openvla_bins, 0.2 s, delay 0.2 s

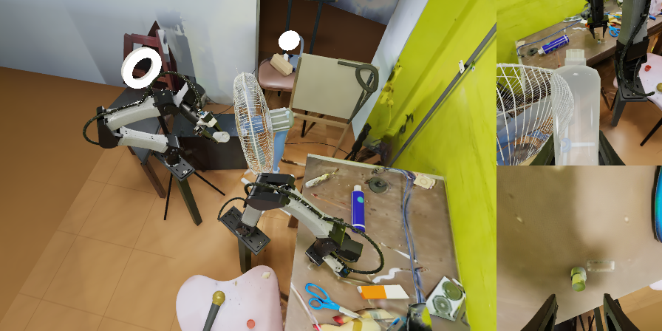R 251 332 1069, -2 53 85, -73 57 -37, 46. L -112 -108 1108, 75 65 11, -62 75 -24, 37. Camera 1127, 0 -53 -85

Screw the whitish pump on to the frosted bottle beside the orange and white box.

129 133 134 128 128 128 125 128 128 128 128 128 128 0
